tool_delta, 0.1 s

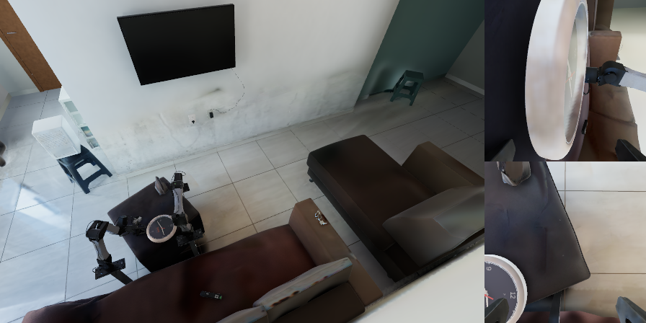R -505 1533 1074, -20 89 40, 92 2 40, 92. L -816 1784 862, 96 25 9, 25 -97 3, 85. Camera 1834, 0 74 67, 100 0 0

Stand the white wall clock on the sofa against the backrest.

L508501522504504497501
